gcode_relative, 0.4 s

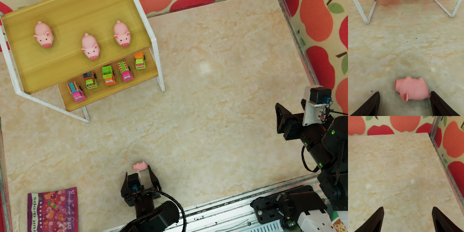R 280 -346 182, 81 -13 -57, -15 -99 1, 70. L 219 122 21, 87 2 -50, 1 -100 -3, 70. Camera 235 -2 769, 18 -5 -98, -27 -96 0

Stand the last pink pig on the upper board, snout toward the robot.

T1 G91 G1 X0.0 Y0.0 Z0.0 A0.0 B0.0 C0.0 S69.6
T2 G91 G1 X6.2 Y3.1 Z-4.7 A0.5 B0.0 C0.5 S70.6
